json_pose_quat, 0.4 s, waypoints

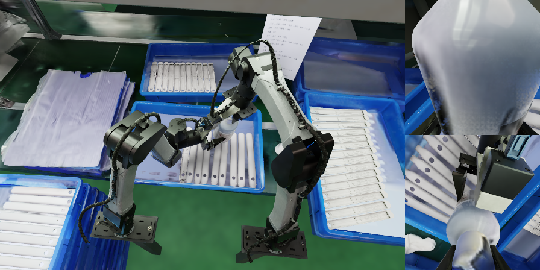R 339 -75 255, 9 19 -98, 74 64 19, 37. L 357 -51 142, 43 -90 -7, -89 -41 -20, 70. Camera -130 -13 874, 53 3 -85, 9 -100 2
{"right": {"position": [0.339, -0.075, 0.255], "rotation": [0.001, -0.408, -0.907, -0.106], "gripper": 0.037}, "left": {"position": [0.357, -0.051, 0.142], "rotation": [0.303, 0.575, -0.450, 0.613], "gripper": 0.070}}

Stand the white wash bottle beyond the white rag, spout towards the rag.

{"right": {"position": [0.338, -0.076, 0.260], "rotation": [0.003, -0.410, -0.906, -0.106], "gripper": 0.000}, "left": {"position": [0.357, -0.051, 0.139], "rotation": [0.301, 0.580, -0.452, 0.607], "gripper": 0.030}}
